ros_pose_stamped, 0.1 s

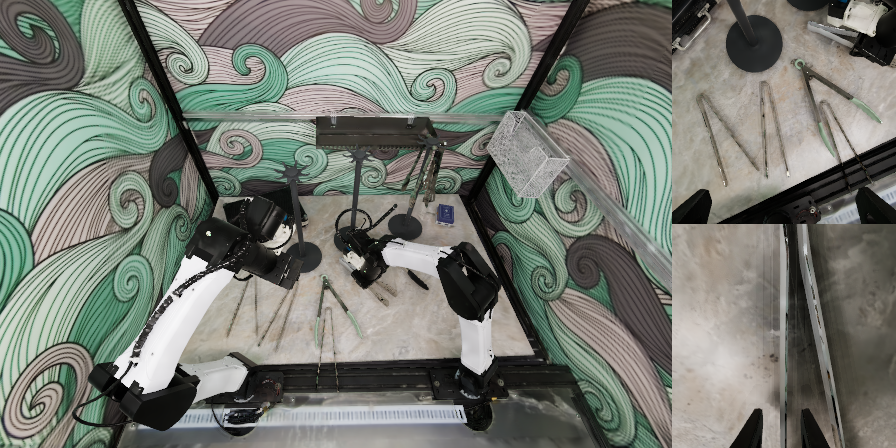R 311 -39 24, 14 11 -98, 63 -77 0, 25. L 199 199 298, 36 -16 -92, -41 -91 0, 94. Camera -147 74 865, 65 -2 -76, -2 -100 1
right_pose: {position: {x: 0.3113, y: -0.0392, z: 0.0244}, orientation: {x: -0.938, y: -0.335, z: -0.085, w: 0.030}}
right_gripper: {position: 0.0254}
left_pose: {position: {x: 0.1993, y: 0.1986, z: 0.2976}, orientation: {x: 0.957, y: -0.207, z: 0.199, w: 0.041}}
left_gripper: {position: 0.0938}

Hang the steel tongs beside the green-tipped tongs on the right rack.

right_pose: {position: {x: 0.3108, y: -0.0410, z: 0.0150}, orientation: {x: -0.941, y: -0.327, z: -0.089, w: 0.028}}
right_gripper: {position: 0.0265}
left_pose: {position: {x: 0.1994, y: 0.1988, z: 0.2973}, orientation: {x: 0.957, y: -0.207, z: 0.199, w: 0.040}}
